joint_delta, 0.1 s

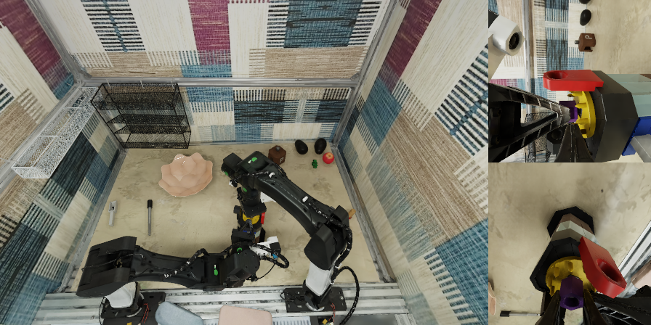R joints 43 99 103 -92 0 116, 229 -95 200, 0 1 -100, -96 -29 0, 22. L joints -85 100 56 19 -68 64, 196 -86 187, 95 -25 -17, -18 -1 -98, 0. Camera -132 -73 893, 64 -1 -77, -3 -100 -1

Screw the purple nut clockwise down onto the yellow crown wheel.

R500500499501500500498 L500502499485505498500
